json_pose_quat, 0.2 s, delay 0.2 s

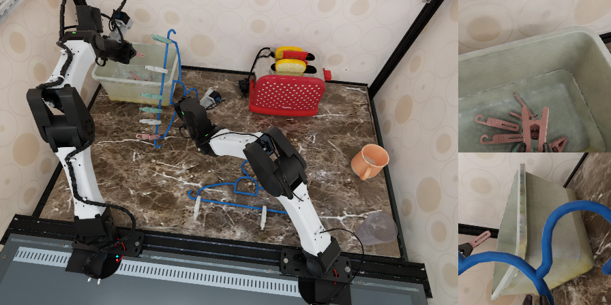R 460 160 139, 86 47 -21, -5 -33 -94, 6. L 587 354 207, 71 -25 -66, -31 -95 2, 12. Camera -148 -47 837, 51 3 -86, 11 -99 3
{"right": {"position": [0.460, 0.160, 0.139], "rotation": [0.492, -0.717, 0.301, -0.392], "gripper": 0.006}, "left": {"position": [0.587, 0.354, 0.207], "rotation": [0.075, 0.900, -0.139, 0.407], "gripper": 0.012}}

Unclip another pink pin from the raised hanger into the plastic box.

{"right": {"position": [0.460, 0.161, 0.139], "gripper": 0.000}, "left": {"position": [0.588, 0.355, 0.207], "rotation": [0.070, 0.898, -0.144, 0.410], "gripper": 0.000}}
